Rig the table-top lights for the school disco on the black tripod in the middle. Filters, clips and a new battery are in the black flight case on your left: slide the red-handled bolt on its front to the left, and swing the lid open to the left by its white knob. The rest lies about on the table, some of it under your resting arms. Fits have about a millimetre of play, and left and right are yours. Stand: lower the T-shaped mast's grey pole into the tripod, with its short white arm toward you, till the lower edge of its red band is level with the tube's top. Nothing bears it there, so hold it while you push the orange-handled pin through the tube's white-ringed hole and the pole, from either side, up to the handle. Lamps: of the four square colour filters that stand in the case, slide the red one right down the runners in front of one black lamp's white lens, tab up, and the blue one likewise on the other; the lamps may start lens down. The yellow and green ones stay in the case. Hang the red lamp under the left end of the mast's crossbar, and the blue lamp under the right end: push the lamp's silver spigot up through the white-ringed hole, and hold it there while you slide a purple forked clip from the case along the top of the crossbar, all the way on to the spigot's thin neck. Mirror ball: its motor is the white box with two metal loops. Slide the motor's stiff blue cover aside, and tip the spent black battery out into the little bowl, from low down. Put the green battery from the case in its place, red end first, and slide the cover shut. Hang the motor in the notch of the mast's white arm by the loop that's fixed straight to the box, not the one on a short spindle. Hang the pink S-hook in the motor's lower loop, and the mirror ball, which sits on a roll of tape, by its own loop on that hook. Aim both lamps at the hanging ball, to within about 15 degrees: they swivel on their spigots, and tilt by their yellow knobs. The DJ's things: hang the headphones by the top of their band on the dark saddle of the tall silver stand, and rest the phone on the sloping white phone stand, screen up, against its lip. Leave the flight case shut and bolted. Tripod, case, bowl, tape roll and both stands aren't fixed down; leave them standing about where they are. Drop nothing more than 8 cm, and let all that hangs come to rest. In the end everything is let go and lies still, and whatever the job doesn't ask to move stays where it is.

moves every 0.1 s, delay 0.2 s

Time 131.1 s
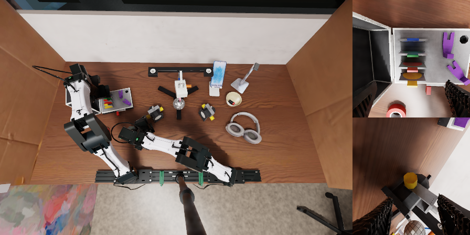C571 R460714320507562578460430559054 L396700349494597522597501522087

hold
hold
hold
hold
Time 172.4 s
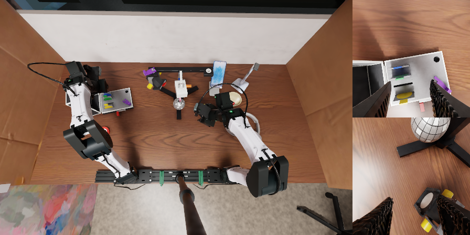C571 R540699320454586522543500590053 L399691359496587549599499510048

R556494518471533532500 L486527506499492501500
R553501519476531530500 L490524506499495500500
R540508517483525525500 L493515503499497501500
R532513517488521521500 L495508500
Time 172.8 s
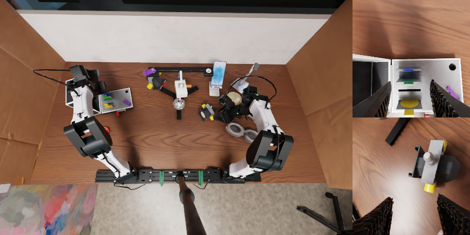C571 R562702323435575509565550557053 L395698361490587549598500520048

R508518511492513515500 L495505499
R490522506495507511500 L495505499
R483517504498505507500 L495505498
R481515499497505506500 L495505498
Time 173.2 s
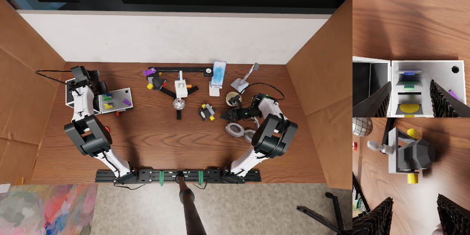C571 R569712326425565513564566539053 L395699362490587549598500521048

R486506500497504505500 L496505498
R491499500497503505500 L498503499
R495495502498502504500 L499502500
R496496502499501503500
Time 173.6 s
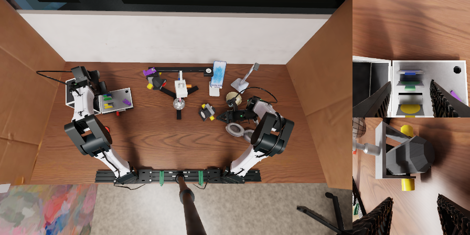C571 R566715325424563514564568536053 L394700362489587548598501521048

R496497502
R496497502
R497497502
R498498502
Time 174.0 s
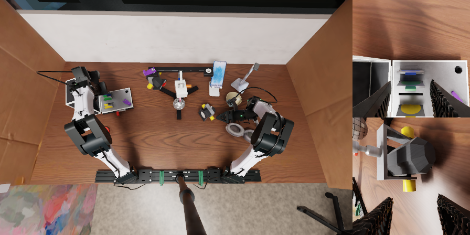C571 R565715326423562514563569535053 L394701362489587548598501522048

R499498501
hold
hold
hold
